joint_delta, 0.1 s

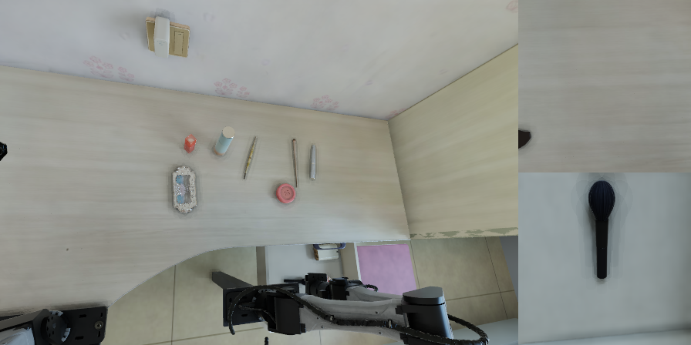R joints -89 132 30 18 2 7, -4 -458 -175, -4 -10 -99, -99 11 3, 43. L joints 12 77 98 -84 7 12, 279 269 309, 47 -2 -88, -4 -100 1, 93. Camera 146 8 705, 27 -32 -91, -4 -95 32

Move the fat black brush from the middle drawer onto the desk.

R484642554604485497499
